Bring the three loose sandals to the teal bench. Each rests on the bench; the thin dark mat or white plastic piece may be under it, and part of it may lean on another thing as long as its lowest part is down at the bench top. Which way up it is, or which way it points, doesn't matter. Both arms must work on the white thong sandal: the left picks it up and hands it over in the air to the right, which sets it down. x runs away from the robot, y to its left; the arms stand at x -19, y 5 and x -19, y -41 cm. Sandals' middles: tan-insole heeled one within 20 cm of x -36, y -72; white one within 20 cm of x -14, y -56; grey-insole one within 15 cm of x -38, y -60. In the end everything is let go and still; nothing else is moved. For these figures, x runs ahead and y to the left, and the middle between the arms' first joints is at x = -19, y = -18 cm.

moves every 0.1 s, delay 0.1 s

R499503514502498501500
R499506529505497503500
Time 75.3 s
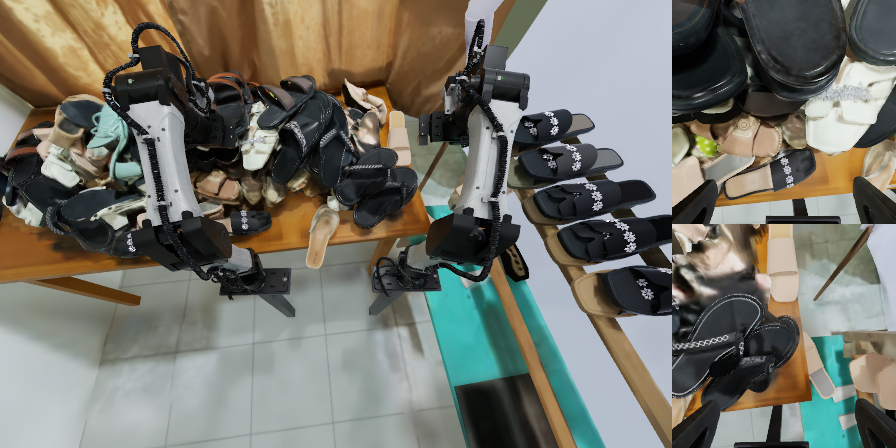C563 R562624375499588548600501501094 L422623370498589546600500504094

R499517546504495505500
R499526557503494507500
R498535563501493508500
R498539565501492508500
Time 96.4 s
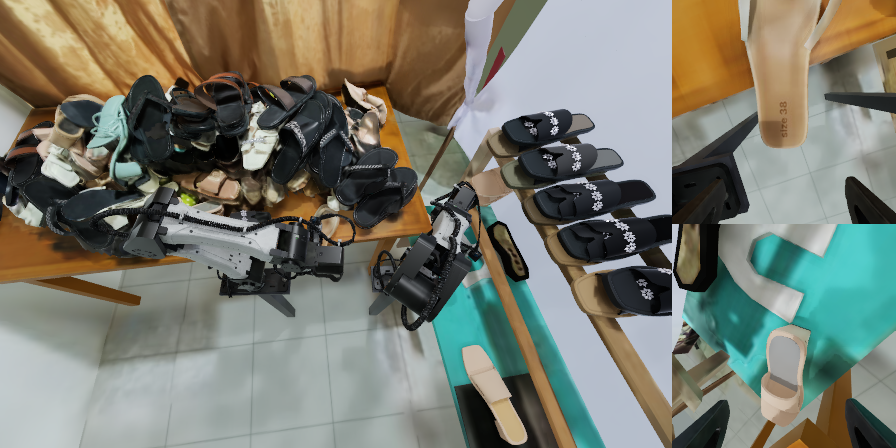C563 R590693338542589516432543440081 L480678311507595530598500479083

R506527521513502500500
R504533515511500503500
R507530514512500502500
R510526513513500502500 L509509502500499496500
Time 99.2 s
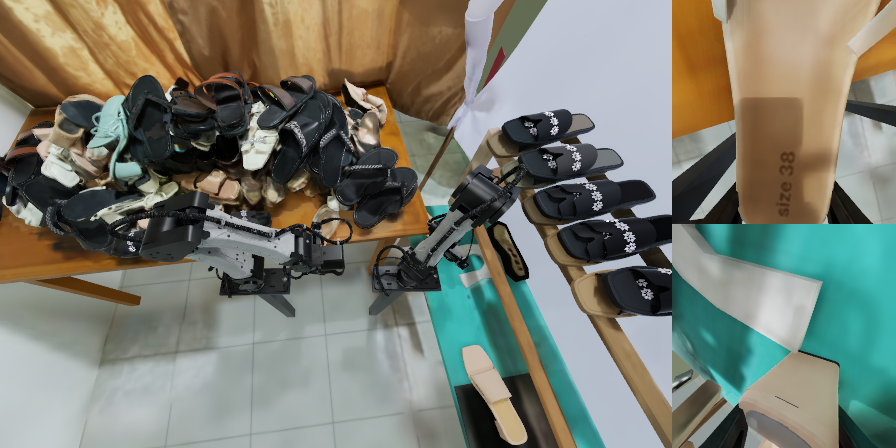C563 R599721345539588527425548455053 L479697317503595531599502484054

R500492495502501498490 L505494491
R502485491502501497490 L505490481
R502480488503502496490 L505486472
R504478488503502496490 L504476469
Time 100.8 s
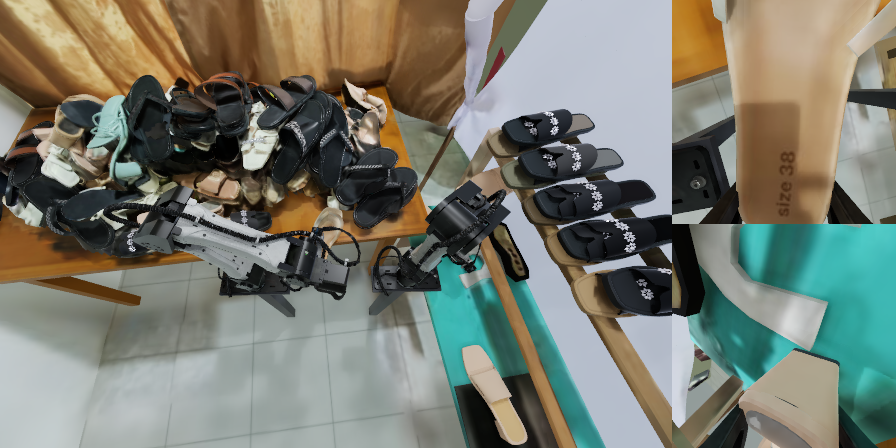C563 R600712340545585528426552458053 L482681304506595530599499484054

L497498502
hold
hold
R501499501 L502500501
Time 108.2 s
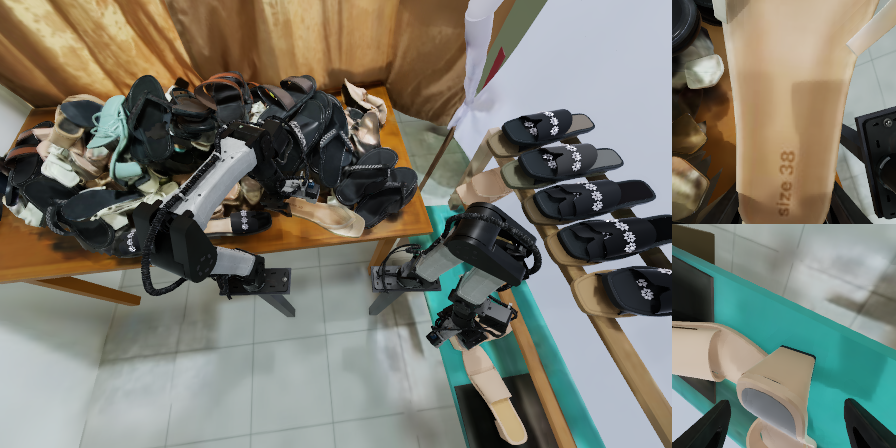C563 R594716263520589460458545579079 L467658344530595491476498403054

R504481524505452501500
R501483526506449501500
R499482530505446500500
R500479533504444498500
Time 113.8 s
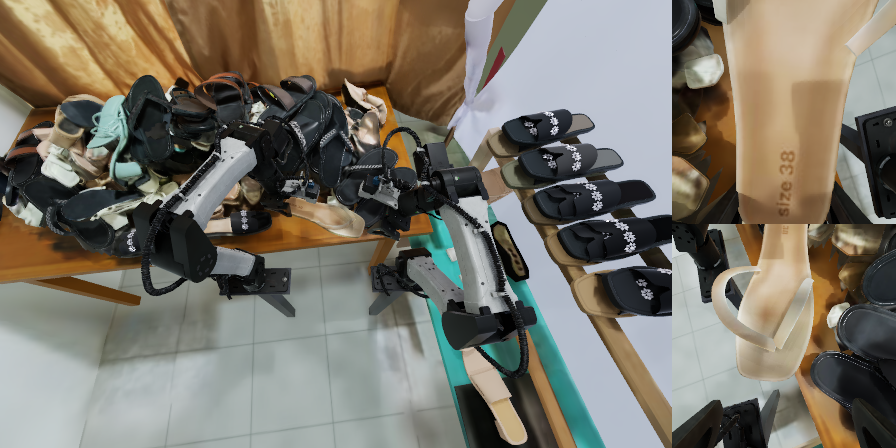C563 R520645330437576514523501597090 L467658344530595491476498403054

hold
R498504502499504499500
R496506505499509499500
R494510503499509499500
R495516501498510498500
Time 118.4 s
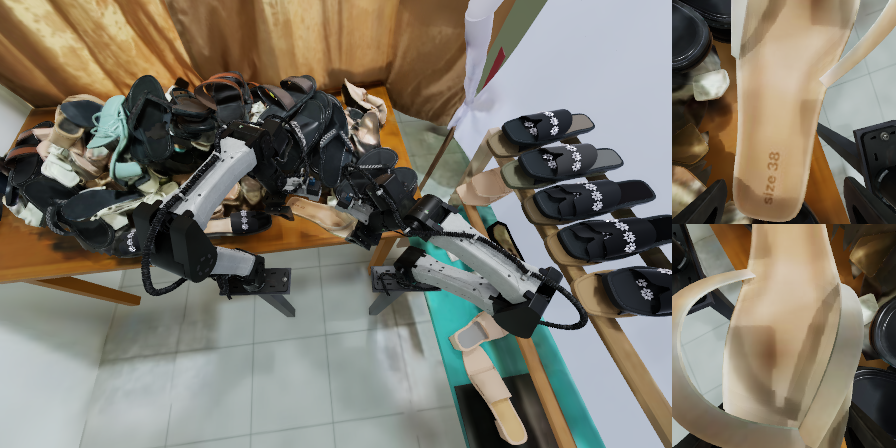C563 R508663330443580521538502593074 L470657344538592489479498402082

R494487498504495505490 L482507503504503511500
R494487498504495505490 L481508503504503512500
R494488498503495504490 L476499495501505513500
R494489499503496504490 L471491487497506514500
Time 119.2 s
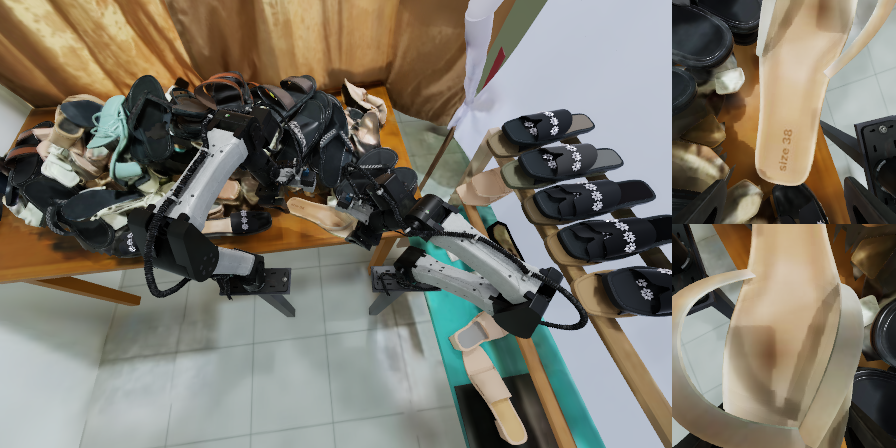C563 R507662329441578520535502594073 L466648348539592497482504402082

R522492495498493499490 L444496522505479512500
R530489502499499498490 L446495517505481512500
R533486505499502499490 L452494512505484512500
R532485505499503499490 L456494509505486512500
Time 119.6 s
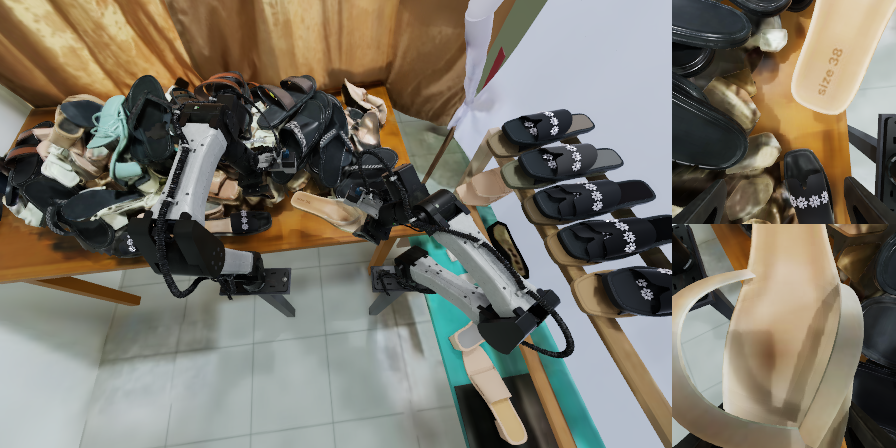C563 R514656333441577523536500593073 L453645356536593511505510401082

R532487503499504499490 L462494506504488511500
R531491501497504499490 L465494503504490511500
R532493500496505499490 L473496501503494511500
R532494499495507499490 L480498499502497511500
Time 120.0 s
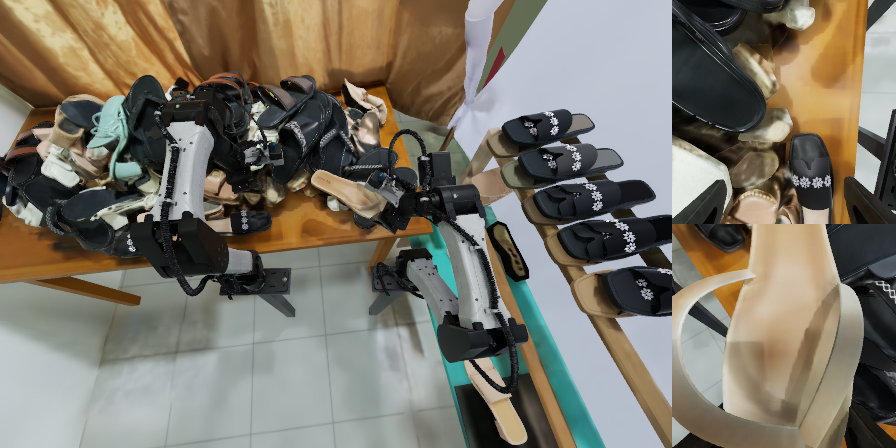C563 R526649339446576536548493587073 L445643358533593518517513402082

R532494497496508500490 L484499498501499510500
R533495495496510500490 L484499498501499510500
R537498494496514499490 L485499498501499510500
R540499493496517498490 L485499498501499510500
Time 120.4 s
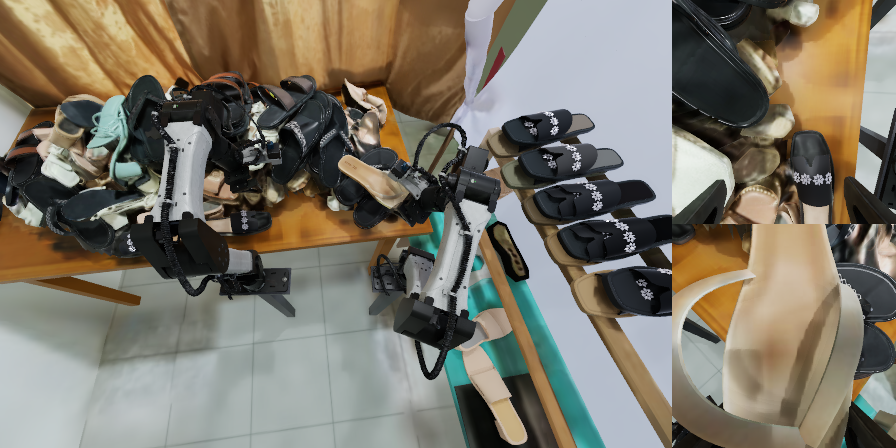C563 R541645343458577548563486576073 L444643359532593519518514403082

R546503489495522497490 L486499498501499509500
R551505486494527495490 L488500497500499507500
R557510473489531492490 L491501497500499505500
R561514463485534489490 L495502498499499503500
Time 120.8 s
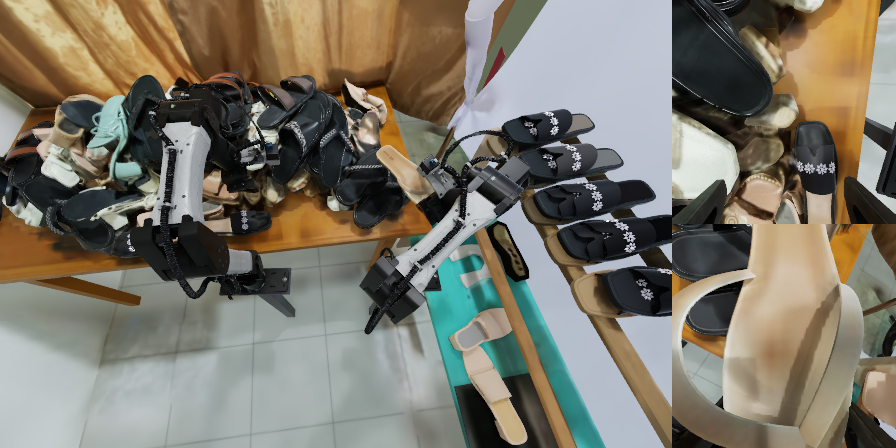C563 R560643343483579559581477554073 L442643359526594521518517403082

R557522448479534489490 L498502498
R549529438475532491490 L500502498
R536537435473526493490 L501501498
R524544436473520496490 L501501498
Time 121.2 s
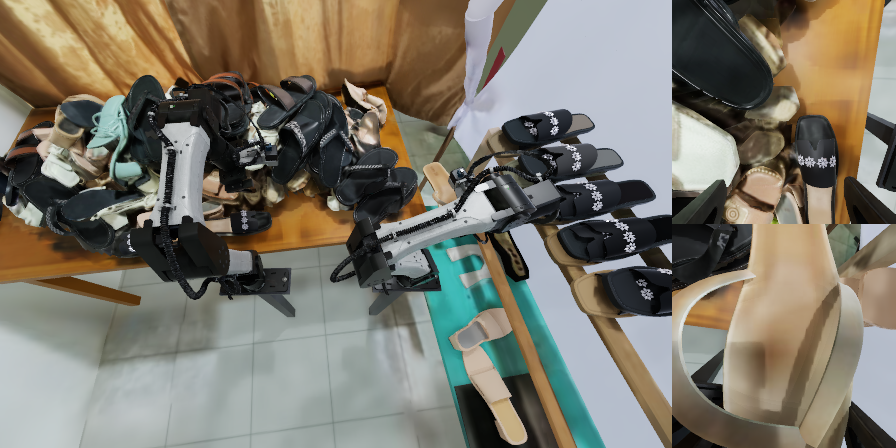C563 R580646329518587546592468523073 L440643358523595521518517403082

R513551438476516499490 L502501499
R509551439479515500490
R511549437483516501490
R513548436486516501490
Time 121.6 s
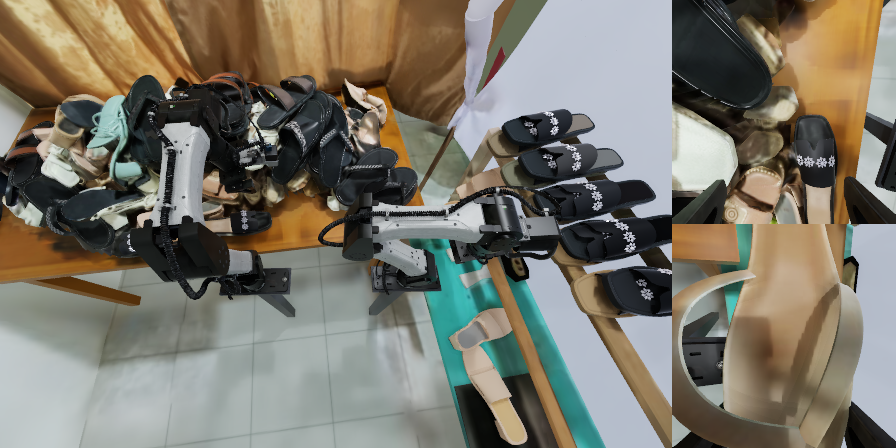C563 R587658311532592522593465509073 L440643358523595521518517403082

R511551435491519505490
R507557437496522509490
R504556447500520511490
R501552457502517509490
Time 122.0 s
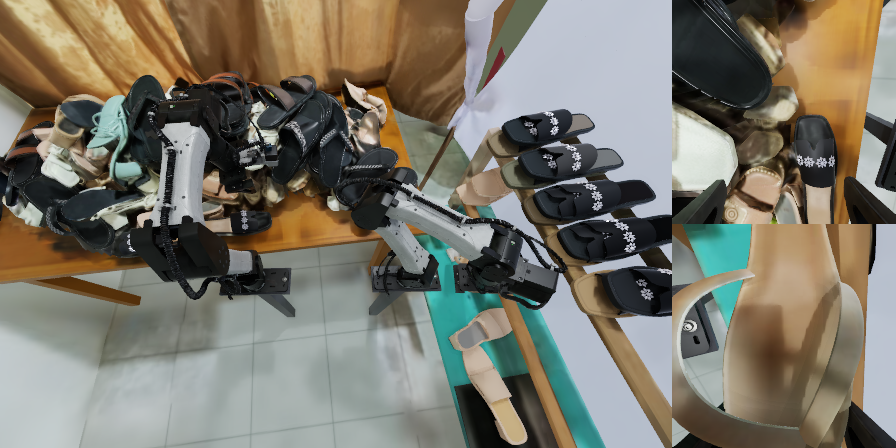C563 R592671291533594507594468489073 L440643358523595521518517403082

R502545469503512505490
R501542477504510504490
R507541486510509499490
R513542492517509495490
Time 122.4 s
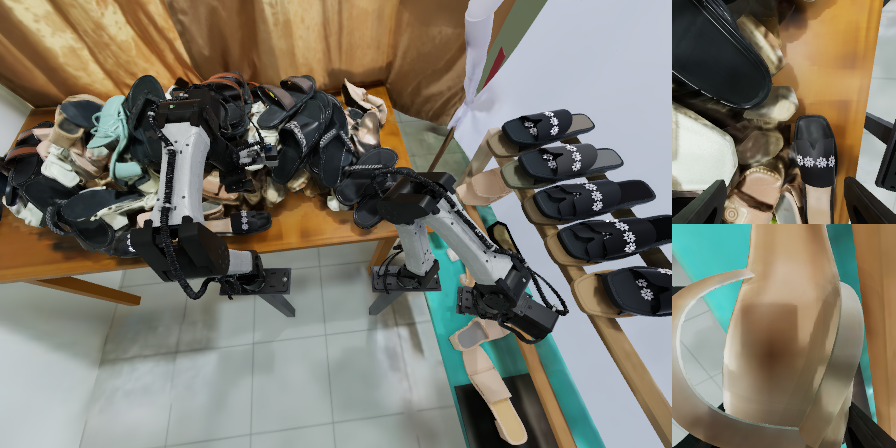C563 R596682279531595503592471475073 L440643358523595521518517403082

R517548493524512489490
R521551492529514483490
R518555506530511482490
R515556522530506482490
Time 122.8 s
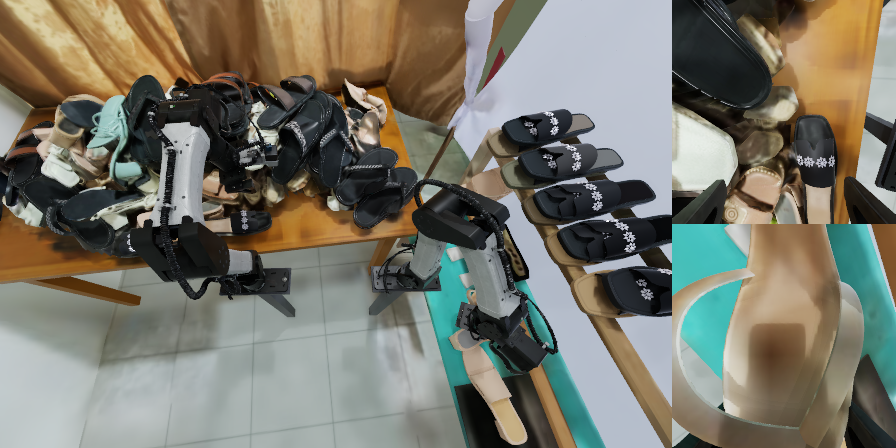C563 R602696271542590516585468458073 L440643358524595521518517403082

R508553552530497490490
R501549571531490497490
R507537570522485500490
R514527565514482499490
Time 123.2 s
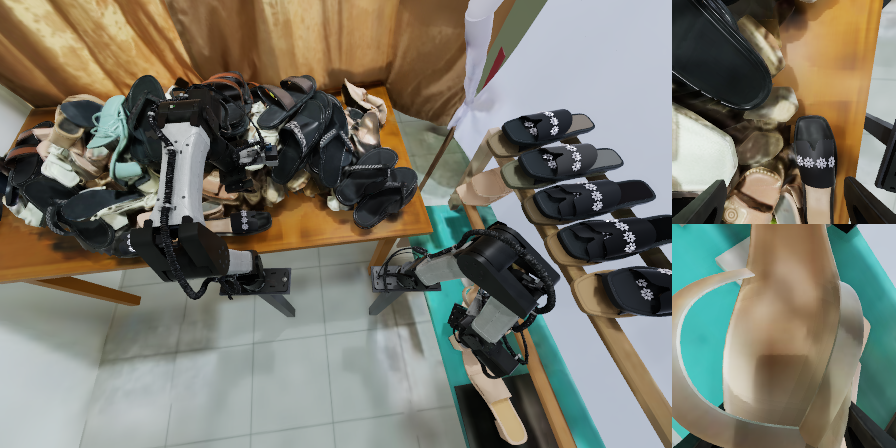C563 R606713280548580537584471454073 L441643358524595521518517403082

R505526554511489502490
R492532548513496507490
R478532545515500512490
R474526545515498514490
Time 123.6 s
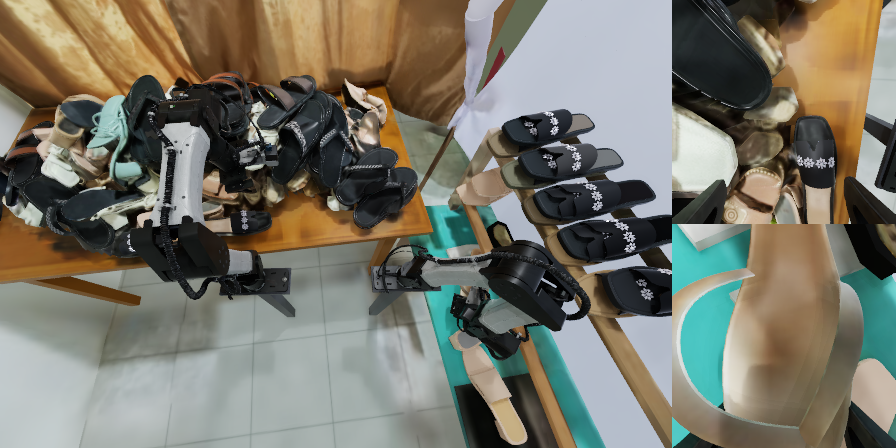C563 R612722292543577547589470466073 L441643358524595521518517403082

R477514535513499511490
R480507527511501509490
R481503523510501508516
R481502522510501508516
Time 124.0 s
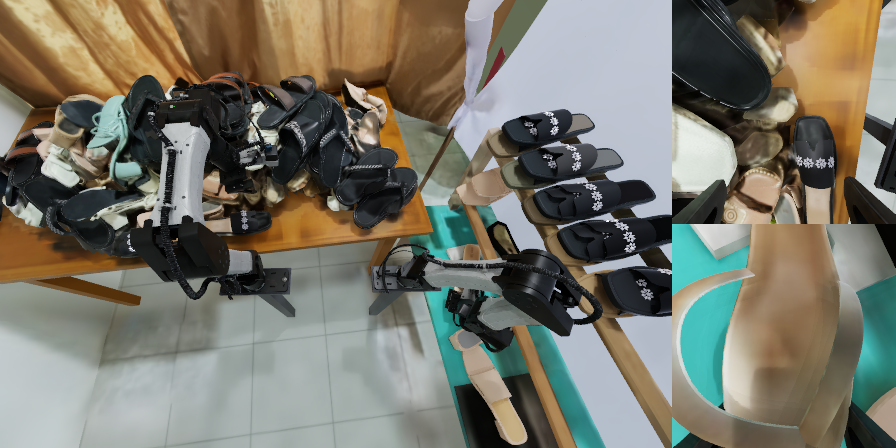C563 R610726297539577551591475467073 L441643358524595520518516403082

R480502523510501508515
R480503522509501509500
R480504520508501509500
R483504514506501508500
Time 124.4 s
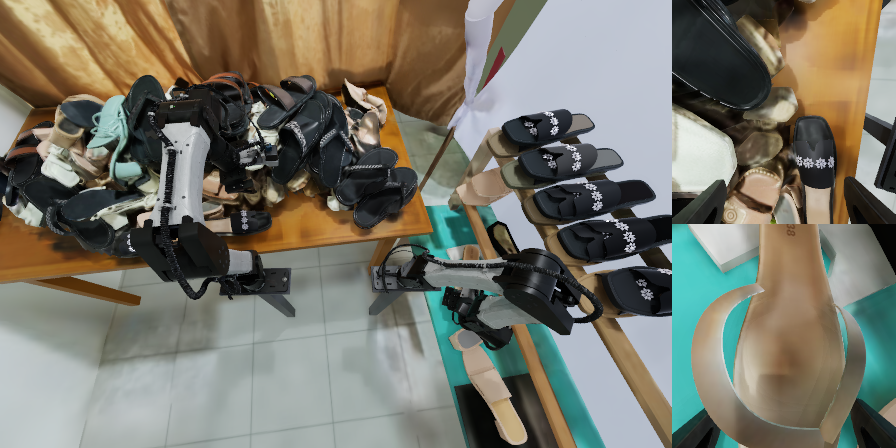C563 R609726300538575554592477467088 L441643358524595520518516403082

R487502507504502506500
R488502505503501505500
R490502504502501505500
R491502504502500504500
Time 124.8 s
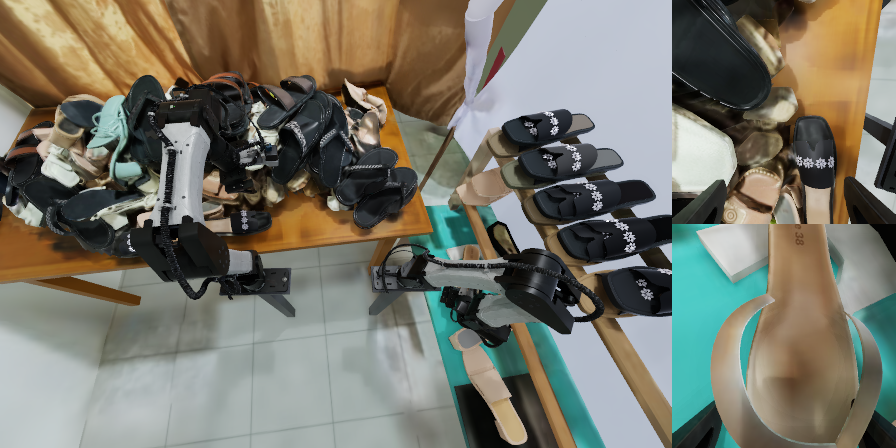C563 R609726301537574555592480466088 L441643358524595520518516403082

R491502504502500504500
R492502504502500504500
R493502503501500504500
R494501502
R496501501
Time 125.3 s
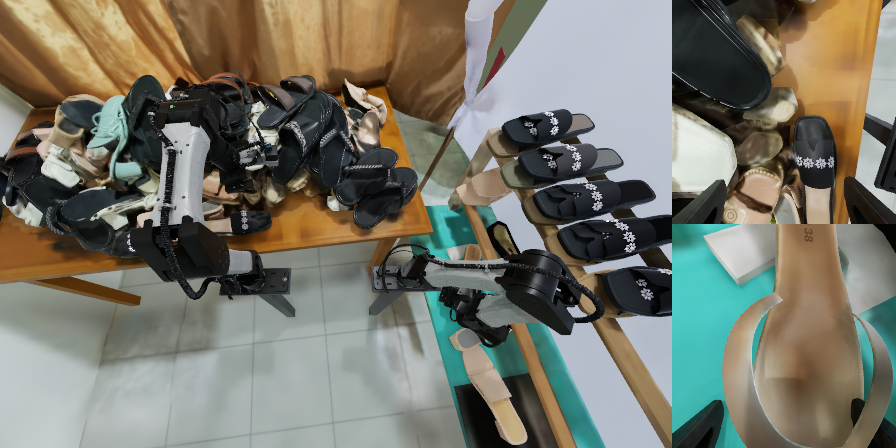C563 R607726302536574557592482466088 L441643358524595520518516403082

R497501500
R498501499
R499501499
hold
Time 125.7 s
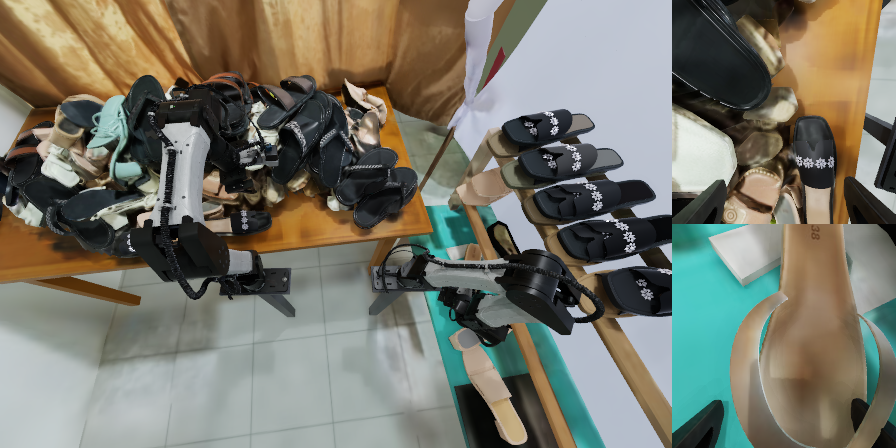C563 R607726303535574557592483465089 L441643358524595520518516403082

hold
hold
hold
hold
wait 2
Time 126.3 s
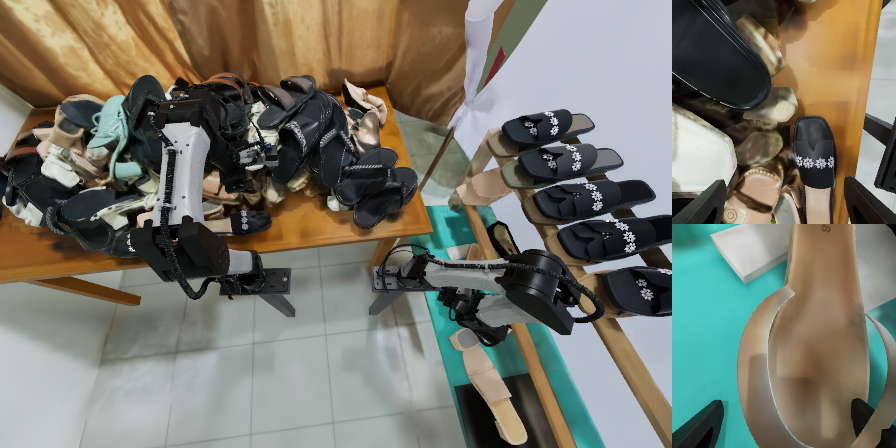C563 R606726302534575557593484466089 L441643358524595520518516403082

R501500499
R502499499
R502499499
R498496498501499500500
R495493497502499501500
R495488494
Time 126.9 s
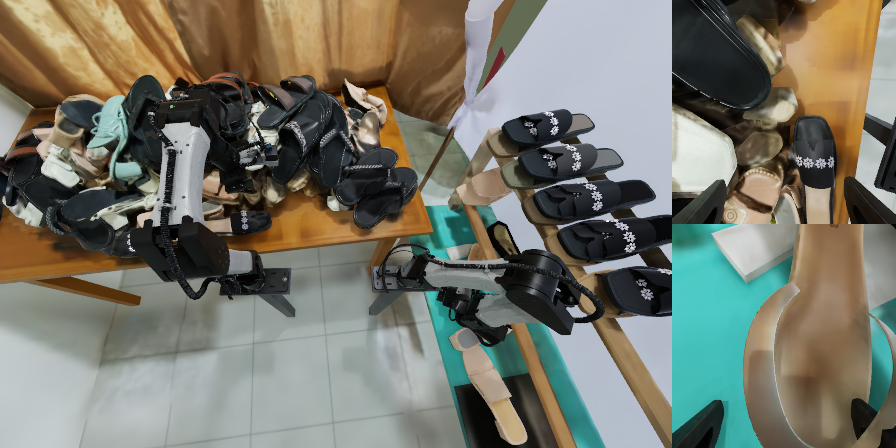C563 R605726303533575557593486465089 L441643358524595520518516403082

R497484491
R501483489500498498500
R506484487500498496500
R516486478496498492500
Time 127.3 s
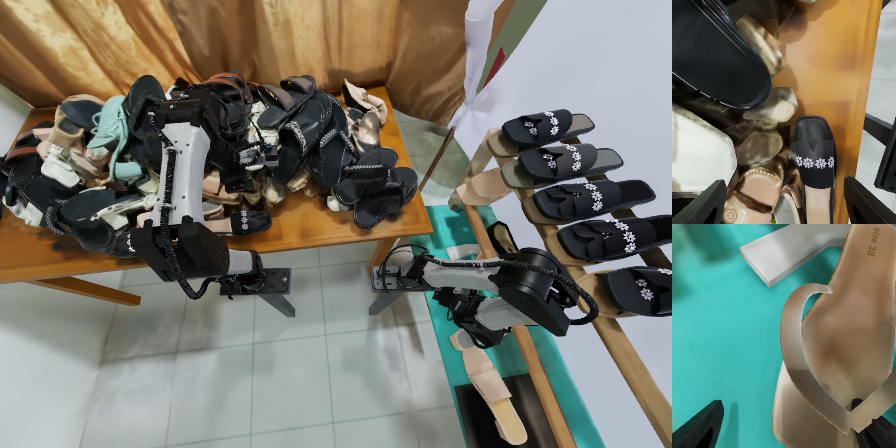C563 R600723303528575560593494464089 L441643358524595520518516403082

R525486470492499487500
R529485467486500482500
R529483467483500479500
R526483468481501479500
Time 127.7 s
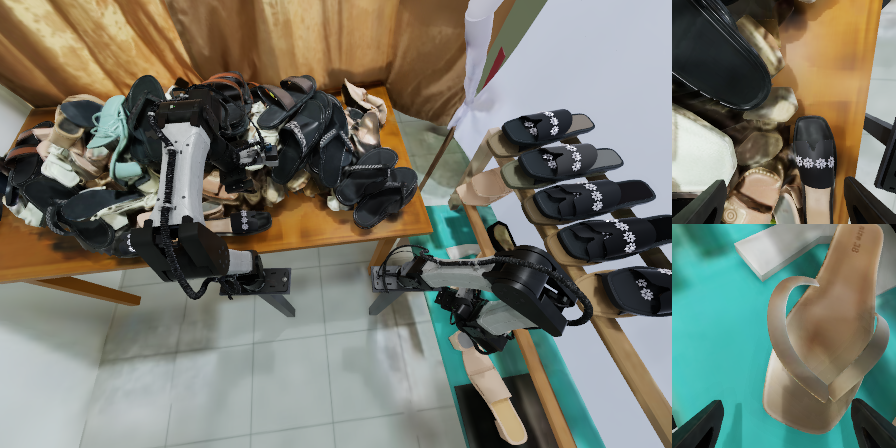C563 R601720299531576557593490464089 L441643358524595520518516403082

R524485468480501480500
R515486464479505484500
R508485459479508487500
R495484455482512495500
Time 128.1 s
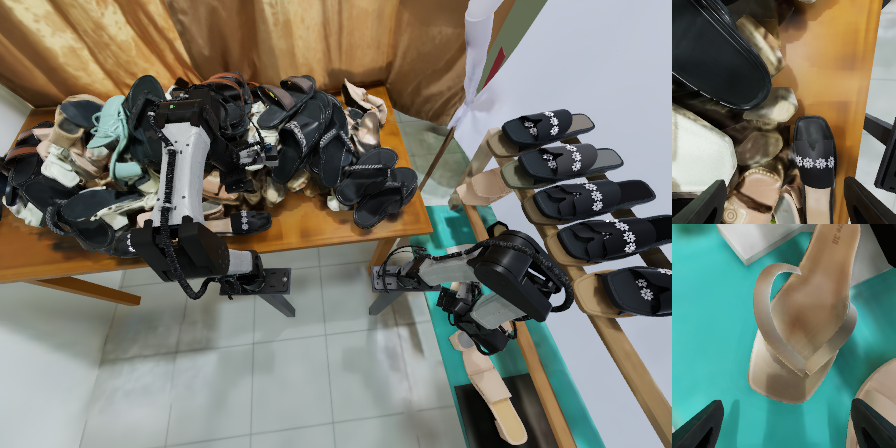C563 R601717294539580546590478462089 L441643358524595520518516403082

R486484453484515502500
R478479462490512511500
R471474474495509517500
R481465480497503514500
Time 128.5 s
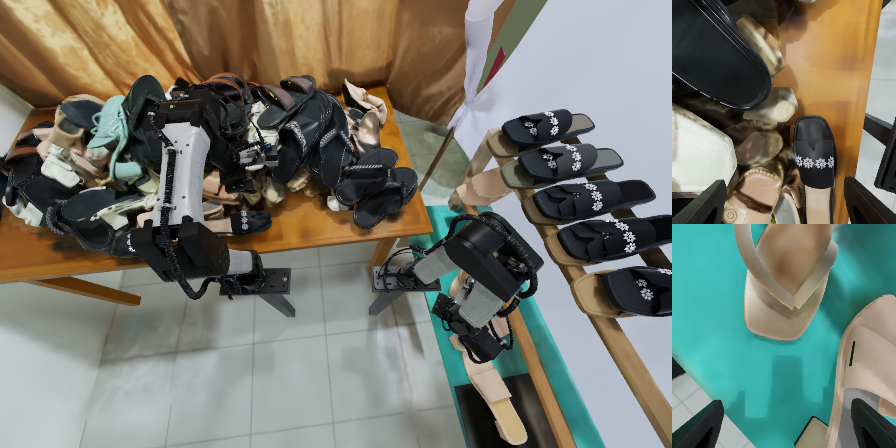C563 R594713284539587530584479451089 L441643358524595520518516403082

R493458480495499509500
R505460482493496503500
R511465485492494498500
R512476488493495496500
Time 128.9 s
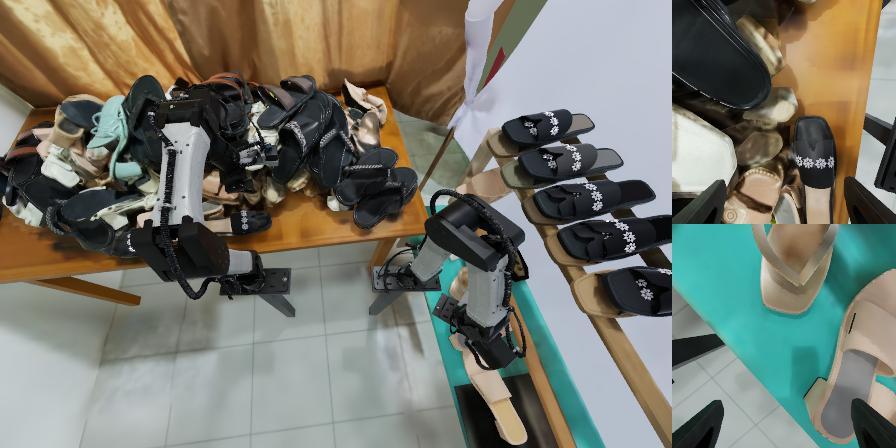C563 R590704280528592527585489449089 L441643358524595520518516403082

R512484488494496495500
R513488486494497494500
R515488484493497493500
R517488482492497493500
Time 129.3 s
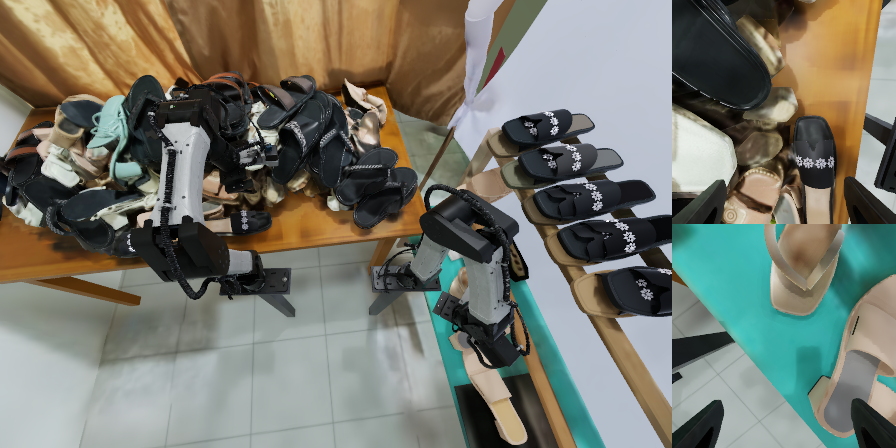C563 R589701281525593528586492450089 L441643358524595520518516403082

R517488482492497492500
R516490484493497493500
R511494489495498494500
R508497493497499496500
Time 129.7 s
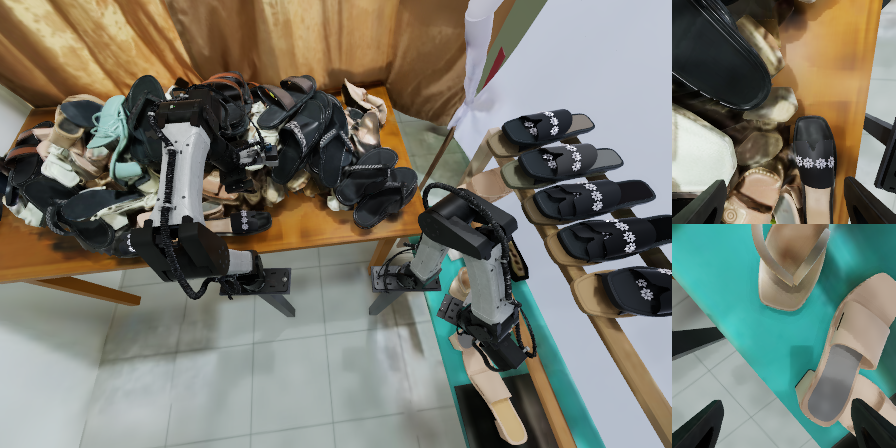C563 R591699278527593525587487452089 L441643358524595520518516403082

R507498495498499497500
R506498496498500497500
R505499497
R503500499
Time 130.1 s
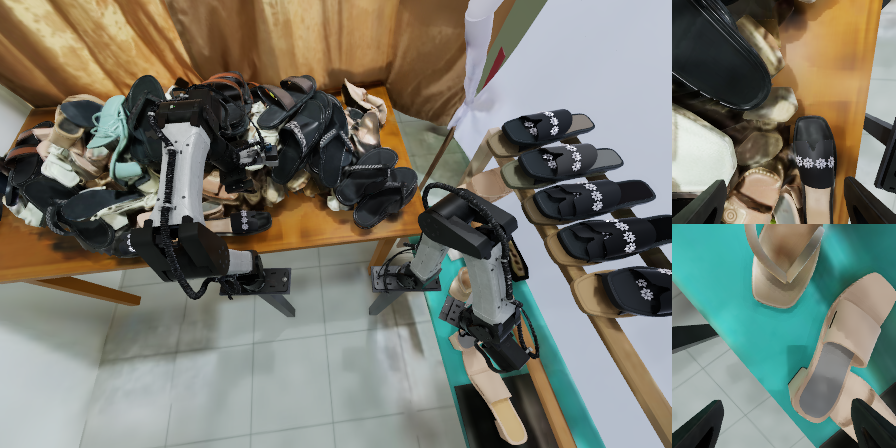C563 R592699277529593523587484454089 L441643358524595520518516403082

hold
hold
R499500502
R499501502
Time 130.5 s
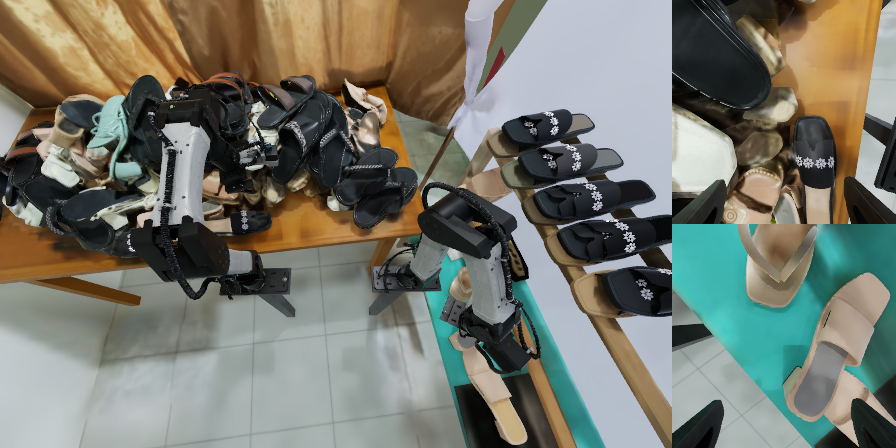C563 R593698276531593522587482454089 L441643358524595520518516403082

R499501502
R499501502
R498501502
R498501502
R499501502
R499501502
R499501502
R498501502
R498501501
R498501501
R498501501
R498501502
R498501502
R498501501
hold
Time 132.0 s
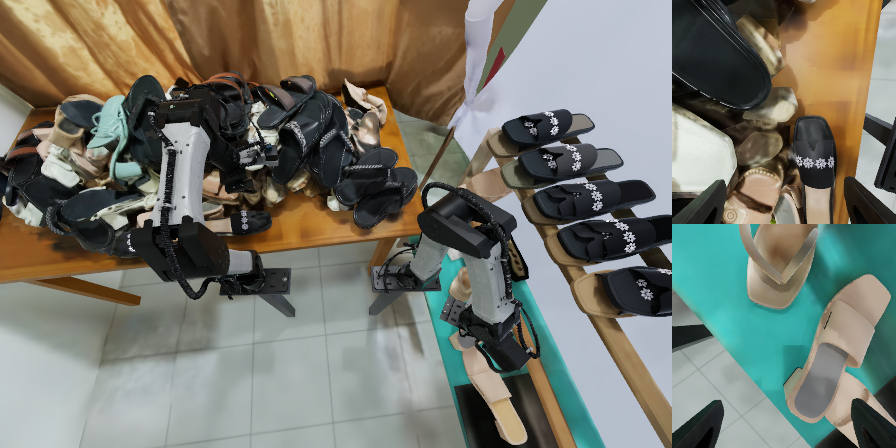C563 R593699277531593522587482454089 L441643358524595520518516403082

done
